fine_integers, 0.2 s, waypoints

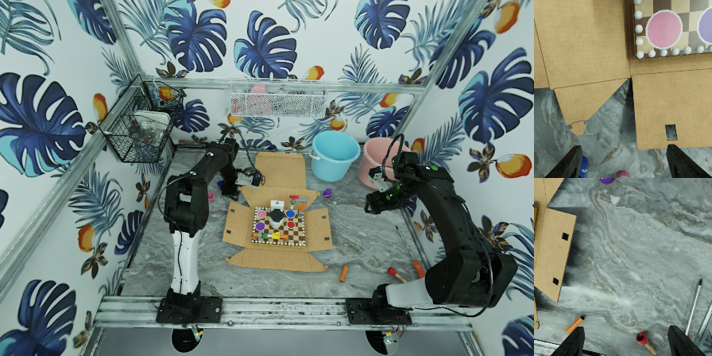R 288 -318 206, 23 7 -97, 25 -97 -1, 71. L 420 184 106, 3 -21 -98, -99 13 -6, 70. Camera -135 84 854, 64 -2 -76, 0 -100 3
28817,-31781,20575,-30575,-3916,-3714,7054,41979,18428,10630,19774,-22785,2661,7025

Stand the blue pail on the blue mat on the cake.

28807,-31794,20572,-30652,-3880,-3717,7010,45600,22472,9059,22205,-19819,3360,7142
